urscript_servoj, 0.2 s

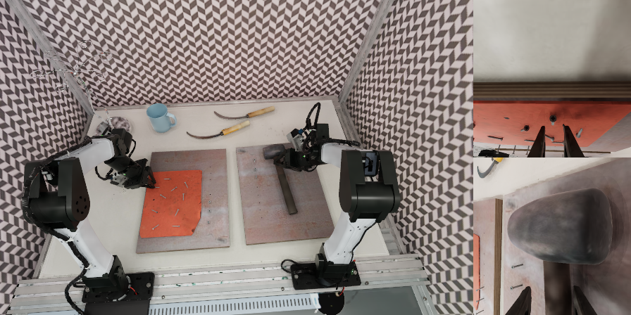R joints -5 105 58 -21 -41 3, 382 -224 54, 32 63 -71, 13 -77 -62, 36. L joints 0 109 71 -55 22 -86, 327 247 42, -5 -37 -93, 100 -5 -3, 17. Camera -97 -43 847, 54 -2 -84, -5 -100 -1
servoj([-0.0798, 1.8334, 1.0096, -0.3584, -0.7144, 0.0606]) # right
rq_move(157) # right
servoj([0.0083, 1.9005, 1.2432, -0.9558, 0.3853, -1.4992]) # left
rq_move(210) # left

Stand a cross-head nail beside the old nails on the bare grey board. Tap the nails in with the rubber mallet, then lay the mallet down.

servoj([-0.0569, 1.8443, 0.9838, -0.2931, -0.6823, 0.1030]) # right
rq_move(158) # right
servoj([0.0225, 1.9071, 1.2112, -0.9137, 0.3838, -1.4709]) # left
rq_move(213) # left
